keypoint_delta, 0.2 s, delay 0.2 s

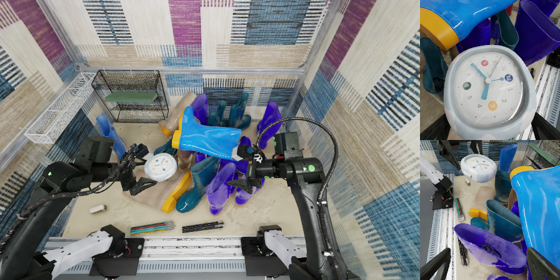R 81 517 302, -84 48 25, 24 -8 97, 92. L -210 547 310, 64 66 38, 50 1 -86, 90. Camera 868, 0 77 64, 100 -1 0

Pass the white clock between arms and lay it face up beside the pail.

R453501519522501434470518450 L537492511495484437572487444
